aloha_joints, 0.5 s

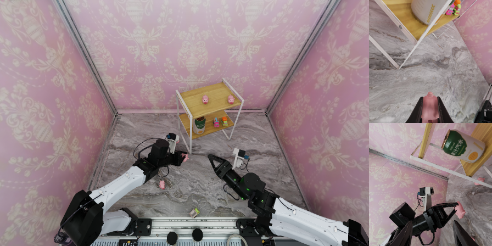R joints 56 45 23 22 16 69, 218 -70 275, 77 63 0, 23 -27 -94, 54. L joints -34 74 44 -4 17 -29, 293 52 176, 50 -68 -53, -42 -73 54, 19. Camera -101 42 906, 63 1 -77, 0 -100 -1
[-0.589, 1.295, 0.776, -0.070, 0.289, -0.501, 0.20, 0.985, 0.780, 0.405, 0.384, 0.287, 1.206, 0.57]

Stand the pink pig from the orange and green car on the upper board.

[-0.634, 1.381, 0.680, 0.699, 0.414, -1.159, 0.00, 0.992, 0.785, 0.393, 0.495, 0.272, 1.231, 0.58]
